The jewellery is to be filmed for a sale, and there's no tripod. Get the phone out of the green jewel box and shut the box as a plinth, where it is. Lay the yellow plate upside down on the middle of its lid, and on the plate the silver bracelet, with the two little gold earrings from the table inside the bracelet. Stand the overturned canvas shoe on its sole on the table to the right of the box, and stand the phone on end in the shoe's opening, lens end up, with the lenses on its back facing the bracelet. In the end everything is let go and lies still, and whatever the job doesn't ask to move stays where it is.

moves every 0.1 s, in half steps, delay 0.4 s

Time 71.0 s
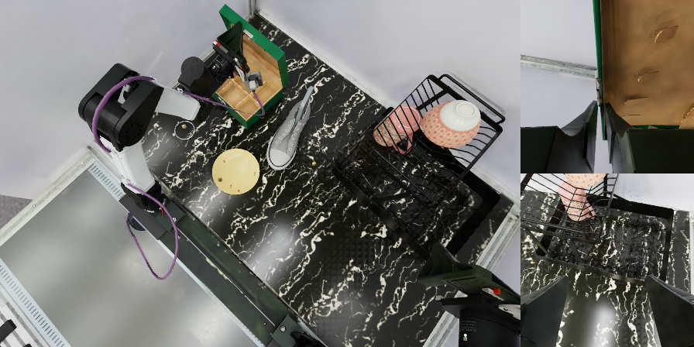C576 R587605240547534581586501450083 L490633384567475570516597519040

L501510504493500501500
L501510504494500500500
L500506503
L492506494
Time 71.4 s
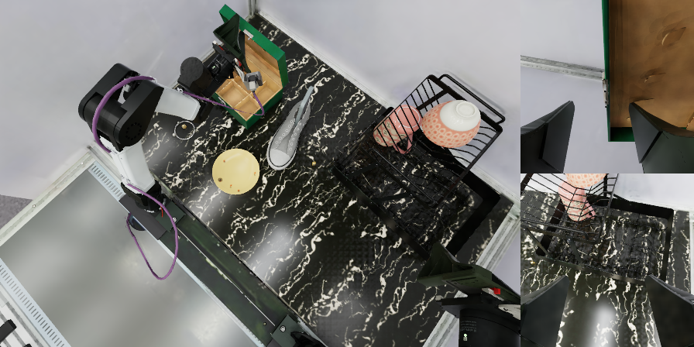C576 R587605240547534581586501450083 L490632384567475570516597519059

L485508486
L472512474494498502500
L461512462491498505500
L465494470487498512500
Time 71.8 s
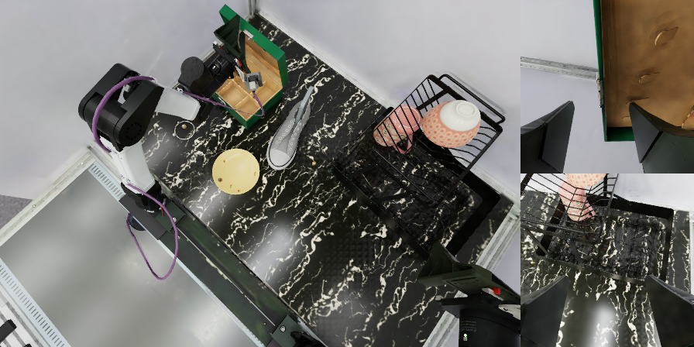C576 R587605240547534581586501450083 L490634384568477570516597517059

L478478482482496516500
L493482495475498523500
L499502501468496531500
L504516507464496535500
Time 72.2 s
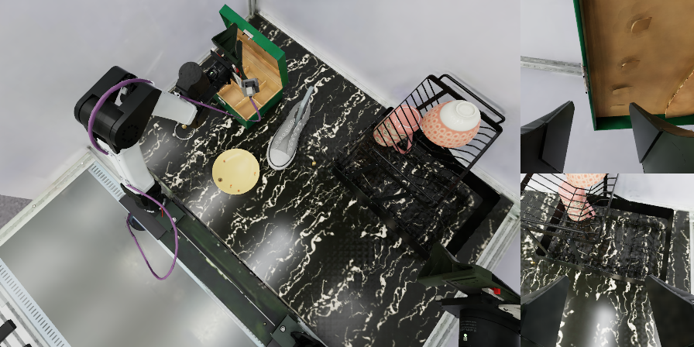C576 R587605240547534581586501450083 L486637380568483572513598512059

L505518509464496537500
L502518509462496539500
L500516506462496539500
L500516503464498540500
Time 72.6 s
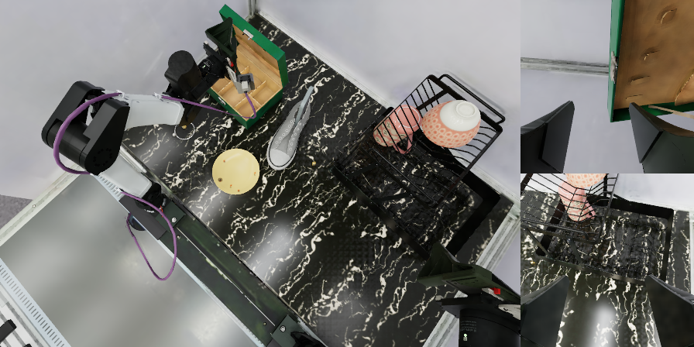C576 R587605240547534581586501450083 L485631380568496573505600501059

L500516500462498542500
L500518497461500543500
L499516493461500543500
L501518492460502546500
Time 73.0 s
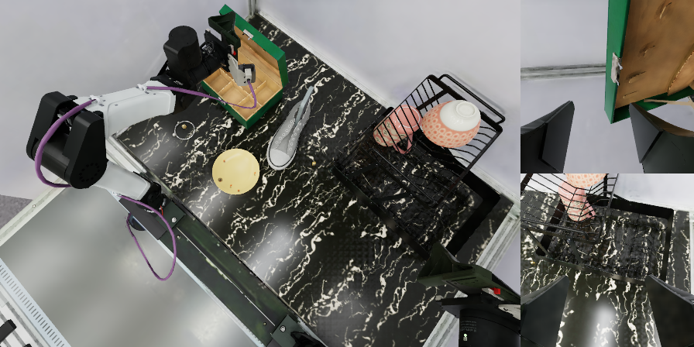C576 R587605240547534581586501450083 L486630382566518573490598485059

L502530490459504547500
L503544492455506548500
L499554490452506551500
L499556490453506550500
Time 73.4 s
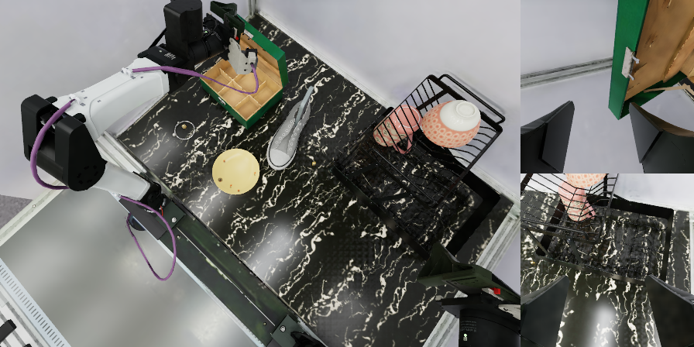C576 R587605240547534581586501450083 L486624383561538569476593471059

L501554489456508547500
L502560487465506536500
L504564486474506528500
L501560486483504520500
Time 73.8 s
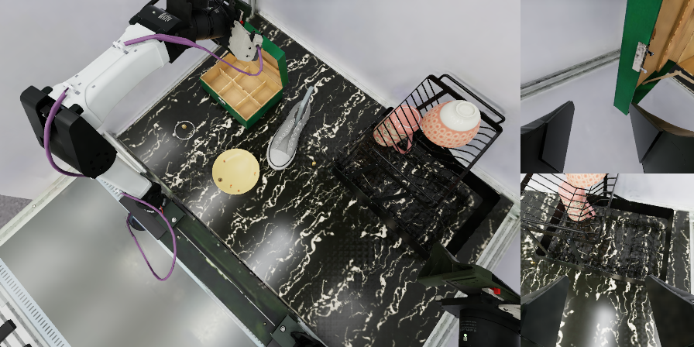C576 R587605240547534581586501450083 L488623385554559560461581456059

L505544490491506514500
L509526498495504510500
L508520501498504507500
L508520501498504507500
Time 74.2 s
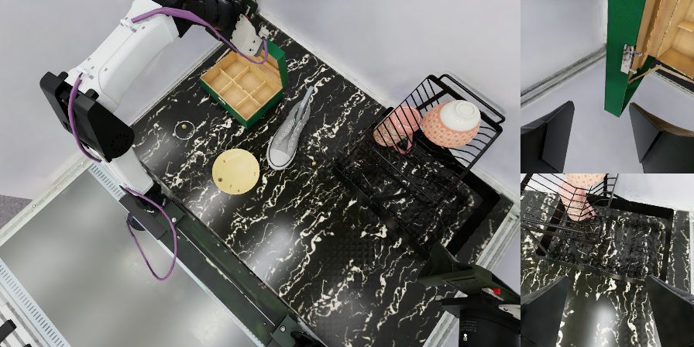C576 R587605240547534581586501450083 L488628385547572551452569446059

L510518502498506507500
L510518502498506507500
L508516501500504506500
L506510500
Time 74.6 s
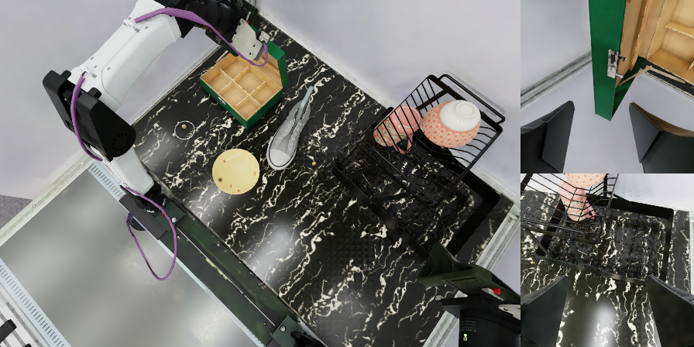C576 R587605240547534581586501450083 L488629384546574550451568445059

hold
hold
hold
hold
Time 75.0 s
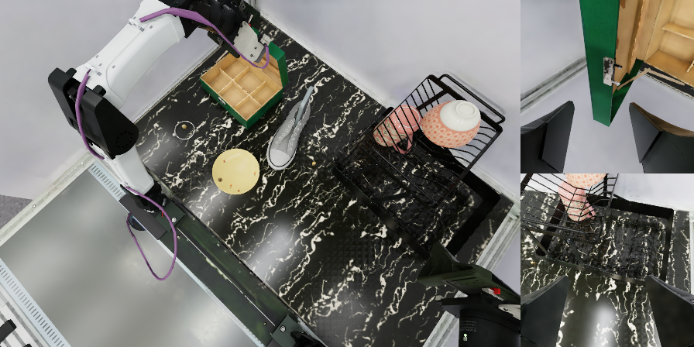C576 R587605240547534581586501450083 L489631384545575548448566446059

L502508506
L509516510
L517530519
L525542528
L528544529
L528536526
L521520521
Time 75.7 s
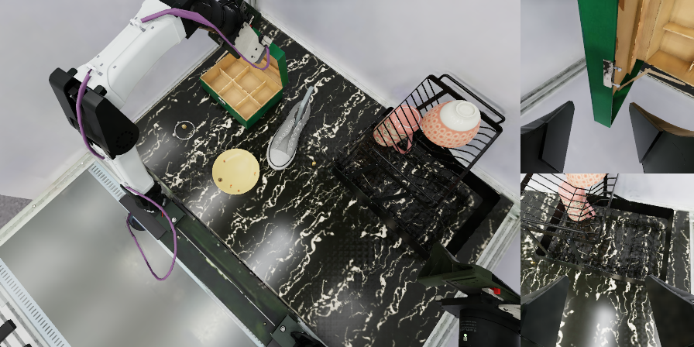C576 R587605240547534581586501450083 L489632385545575548447566446059

L517508517
L504506504
L492510494
L476518476
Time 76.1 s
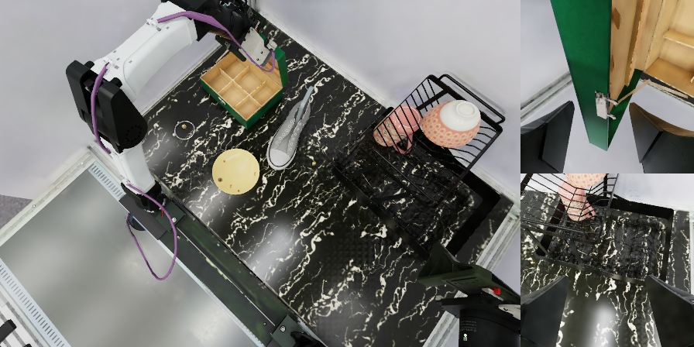C576 R587605240547534581586501450083 L493639388544577547446564445059

L460516458
L449492449506500495500
L442488447506500495500
L448494450506500492500
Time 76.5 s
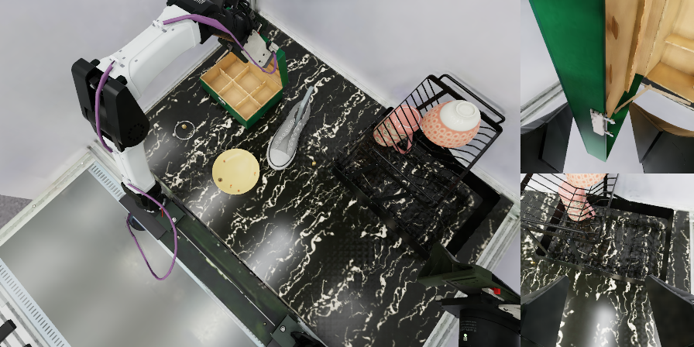C576 R587605240547534581586501450083 L492645388543578546445563445059

L447502456506500492500
L450508459509500489500
L453512459511500488500
L457518463515502481500
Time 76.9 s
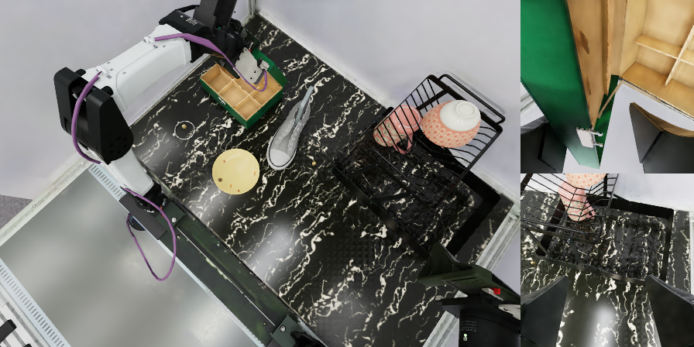C576 R587605240547534581586501450083 L485648379542578546445563445060

L464522468521502476500
L470524476526502472500
L478520482530502471500
L487516488529504472500
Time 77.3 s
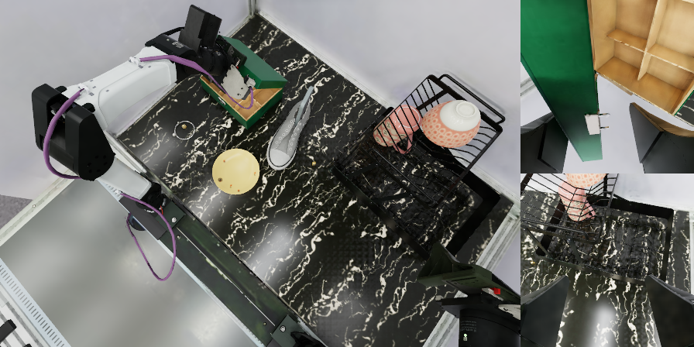C576 R587605240547534581586501450083 L477654371543577547446564445060

L489512494527504473500
L490510495519504483500
L489512494512504489500
L487520488497504503500
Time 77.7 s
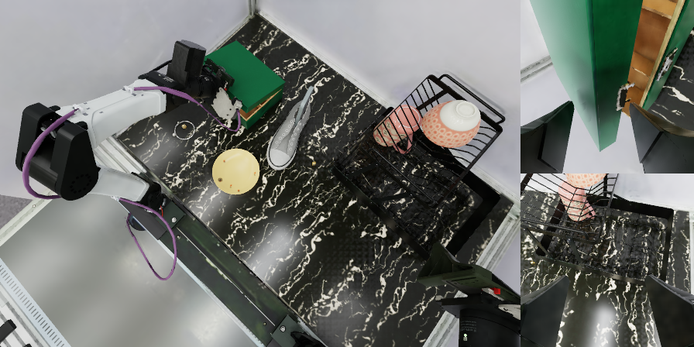C576 R587605240547534581586501450083 L470666363547572552451570448060

L478530482487504512500
L480532480485502513500
L481534482485502510500
L486526491490500506500
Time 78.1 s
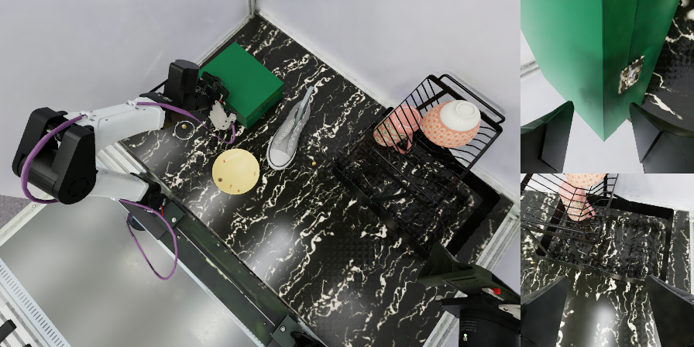C576 R587605240547534581586501450083 L467671362549568554452573451060

L488522495493498504500
L482508489493498504500
L476494482493498504500
L470478476493498504500
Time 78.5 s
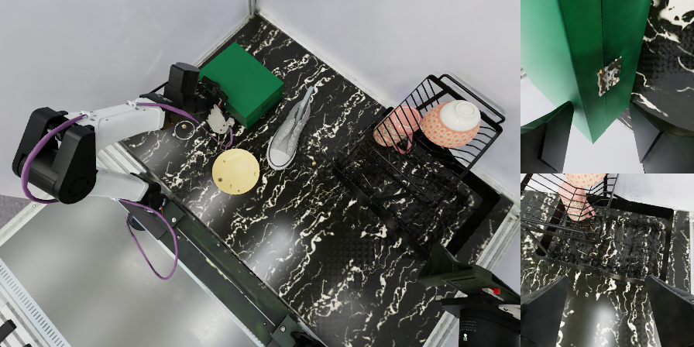C576 R587605240547534581586501450083 L466674359547573550448569449060

L465464470491498502500
L472462474493498501500
L480466483
L491478490
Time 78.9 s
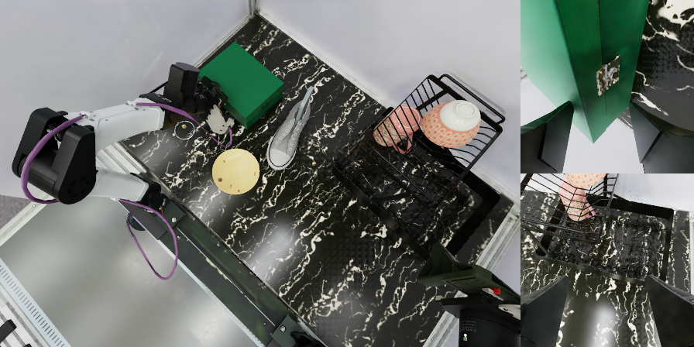C576 R587605240547534581586501450083 L465674358546574549447567449060

L495486494
L497486497
L499482501
L500480503503500495500
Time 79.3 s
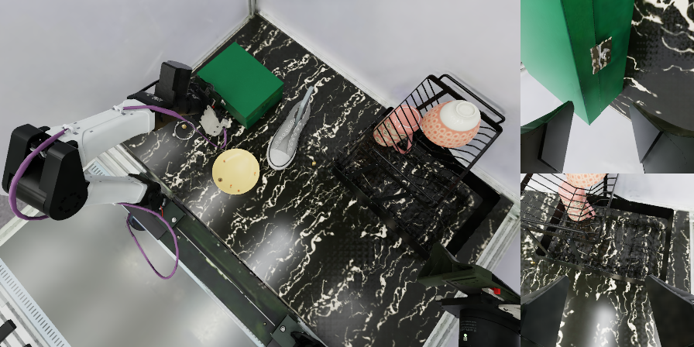C576 R587605240547534581586501450083 L461670355544576548446565446060

L501478504503500495500
L501480504503500495500
L503486503
L503496500
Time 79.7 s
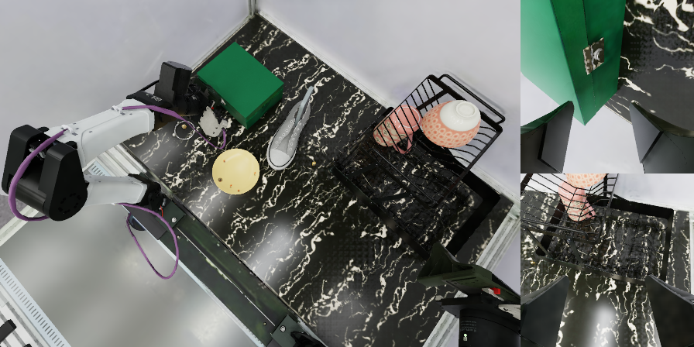C576 R587605240547534581586501450083 L461671354543577547446564445060

hold
hold
hold
hold
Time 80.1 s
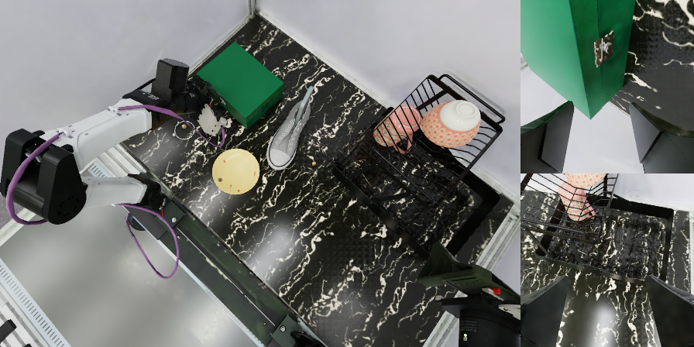C576 R587605240547534581586501450083 L461668355545575548447566446060

L497498487489492491466
L496492474478484482466
L491490454457470466475
L491490439442458455500
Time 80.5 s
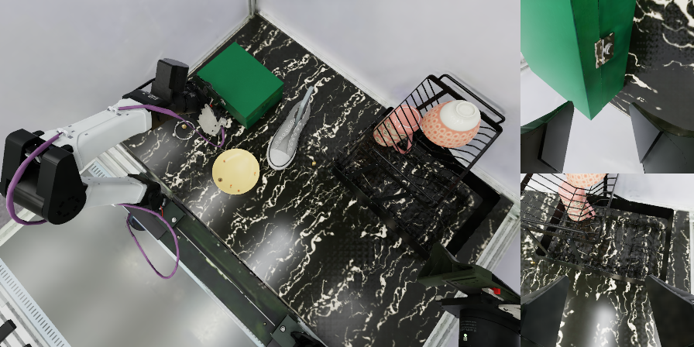C576 R587605240547534581586501450083 L461668355545575548447566446060

L490502426426450453500
L491520414415448455500
L494532409406446457500
L494534406403444460500
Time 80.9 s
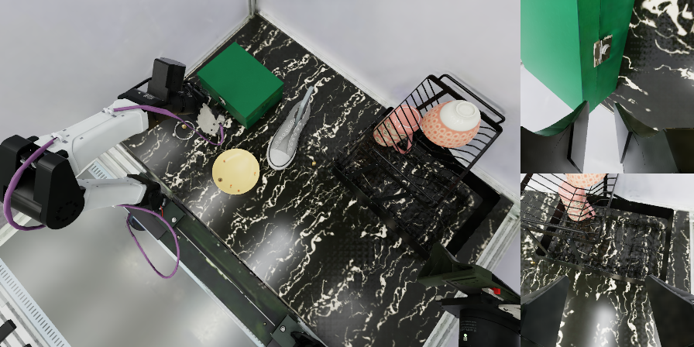C576 R587605240547534581586501450083 L460666352549575544460564434026

L496532405402444464500
L497530403400442468500
L499526405398442473500
L499524405398440475500
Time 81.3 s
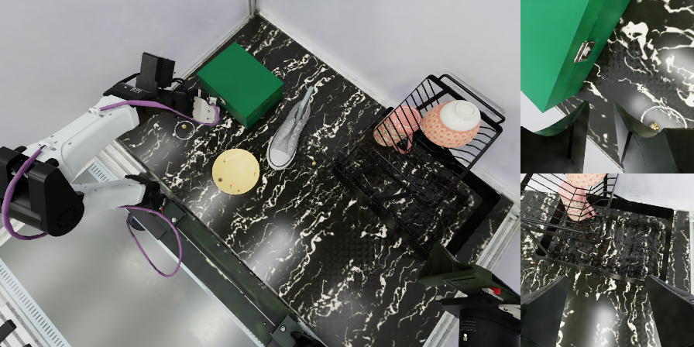C576 R587605240547534581586501450083 L457667342556578529491541409026

L499518405396440480500
L500514406395440481500
L501510408395442484500
L503506409396442485500
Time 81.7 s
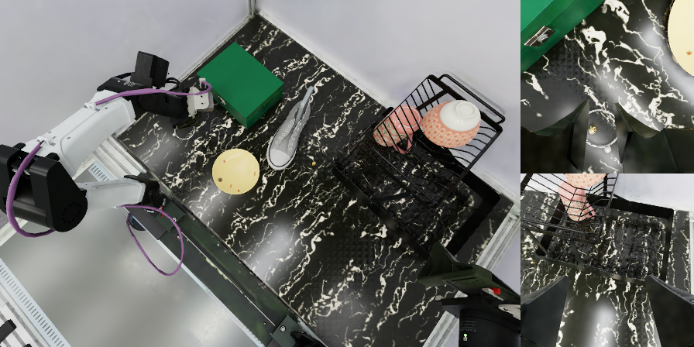C576 R587605240547534581586501450083 L456670332561578513521500402026

L504502411396442491500
L504500411394442492500
L511506413397446495500
L518512412400450495500
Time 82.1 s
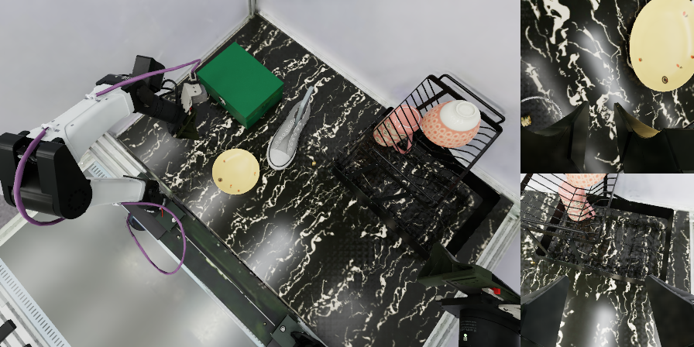C576 R587605240547534581586501450083 L454672322565576497545457422026

L529522424425464497500
L534528438446478497500
L531524459468488497500
L527520473480494496500
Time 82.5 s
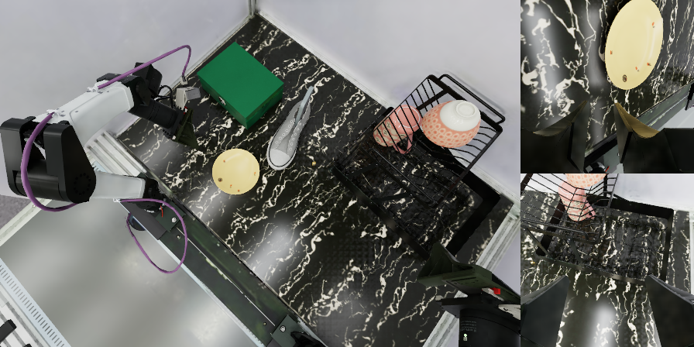C576 R587605240547534581586501450083 L454673314570570485560432458026

L517514480485494498500
L511512479485496498500
L508510479485498498500
L506508476485500498500
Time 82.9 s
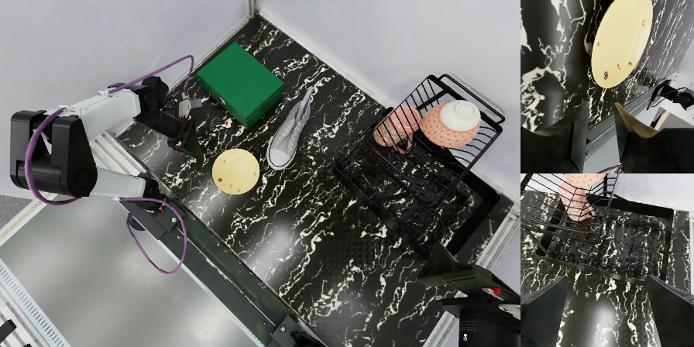C576 R587605240547534581586501450083 L457676308572567479563426476026

L504508475485500498500
L506508473486500499500
L506506476486500499500
L504504483492500499500
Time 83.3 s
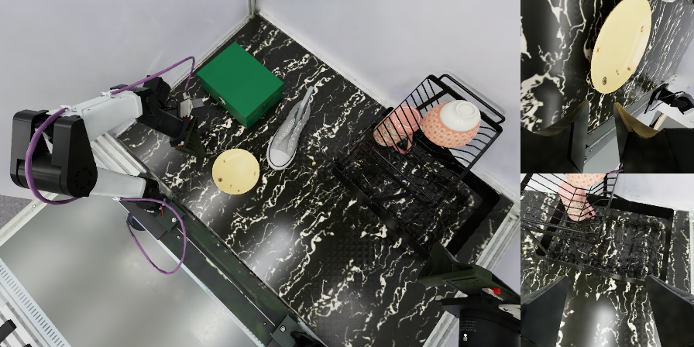C576 R587605240547534581586501450083 L458676309572566481563425478026

L500500494
hold
hold
hold
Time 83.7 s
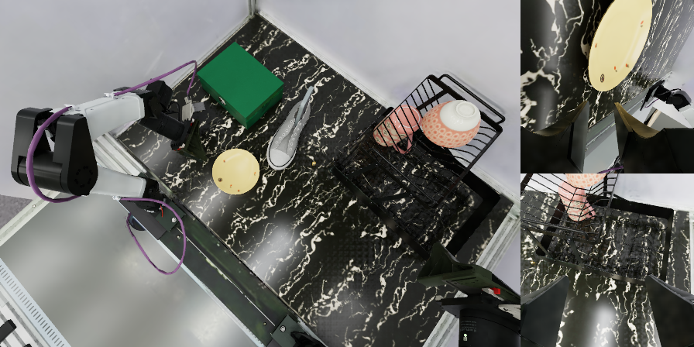C576 R587605240547534581586501450083 L459677306572565477562424482026

L507512502
L518522503504500499500
L527532497
L531534499
L530530503
L525524510
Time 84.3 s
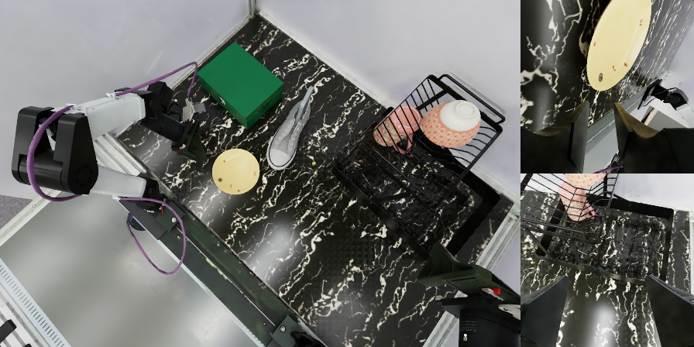C576 R587605240547534581586501450083 L459678305573565476562424483026

L523520511506498498500
L521516511
L519516507
L518514505
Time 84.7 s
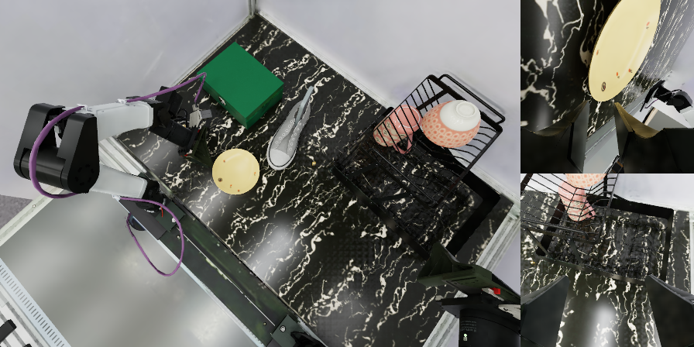C576 R587605240547534581586501450083 L463683303572565475562424482026

L515512502
L515510502500498500500
L511506504
L507504505
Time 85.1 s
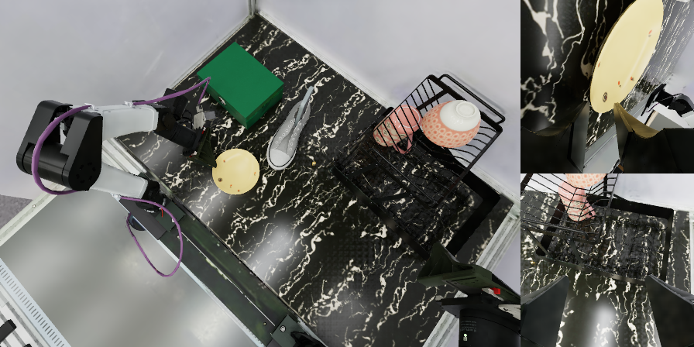C576 R587605240547534581586501450083 L466685303573564476562424482026

L504502504
L504502504
L504502504
L501502504
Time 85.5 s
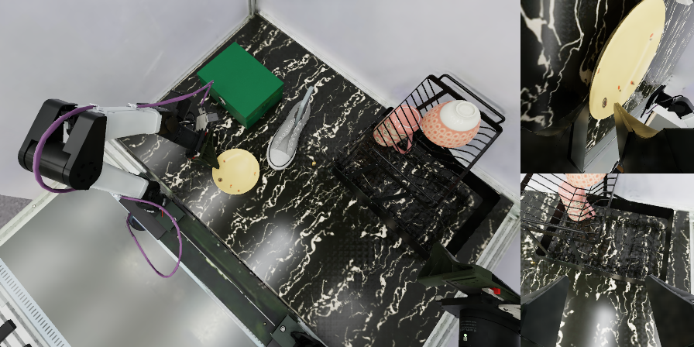C576 R587605240547534581586501450083 L467686303573564476562424483026

L503502503
hold
L501500501503502500474
L500500500501502501474
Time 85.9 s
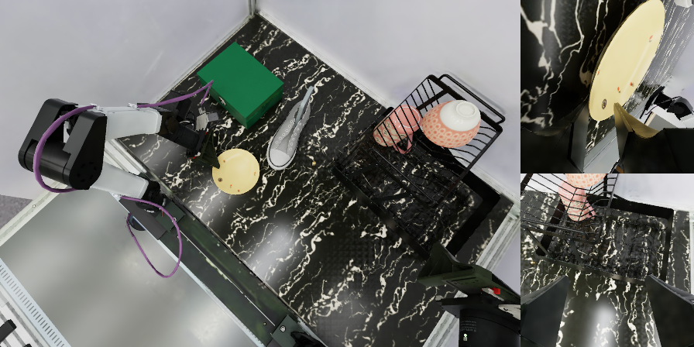C576 R587605240547534581586501450083 L467686303573564476562423483026

L499500501501500501483
hold
hold
hold
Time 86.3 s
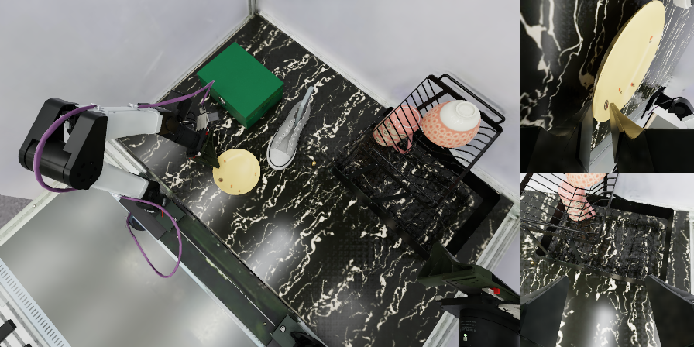C576 R587605240547534581586501450083 L468687303573564477562423483004

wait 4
L499484501
L499468501
L504438510509502498497
L510410523519504491497
L526396554545512479497
L537396572565518471497
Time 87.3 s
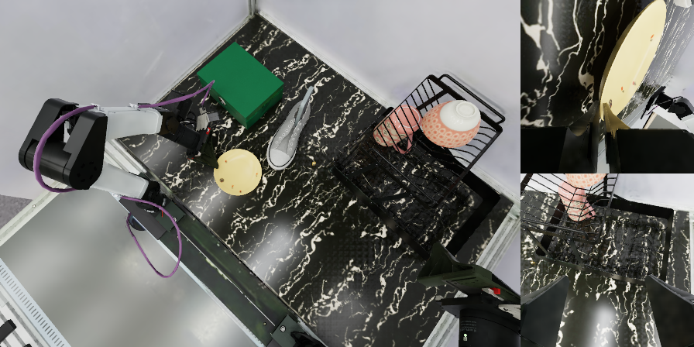C576 R587605240547534581586501450083 L467686302572565476562424483003

L543398579581524468497
L547396584591528464497
L548386591601528464497
L549376598610528464497
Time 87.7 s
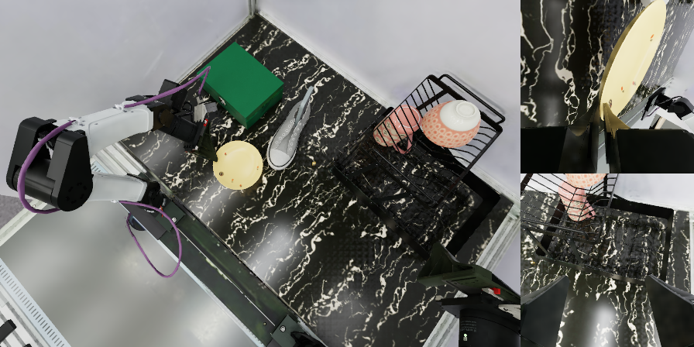C576 R587605240547534581586501450083 L470673309576564485557424469003

L549368598615526467497
L546362598618526470497
L541364597620522476497
L535368600623520482497
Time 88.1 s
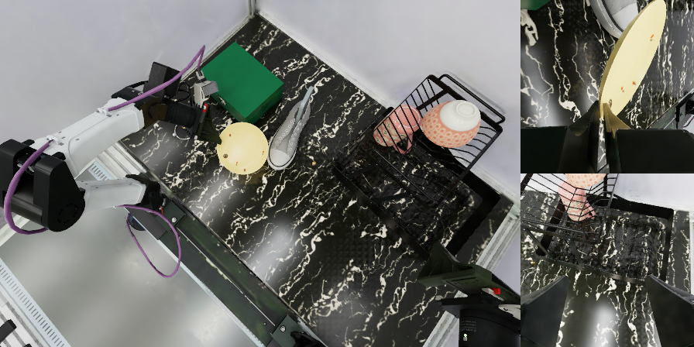C576 R587605240547534581586501450083 L474661320582557501543438435003

L531380601627516489497
L525388601629512495497
L519400603632510504497
L515406604633506511497
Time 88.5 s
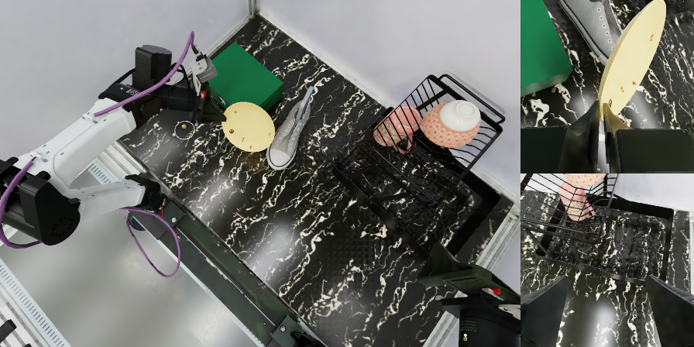C576 R587605240547534581586501450083 L480646330589544515529473408003

L511418605632504519497
L508428605630502524497
L506442607627500532497
L502454605625496536497
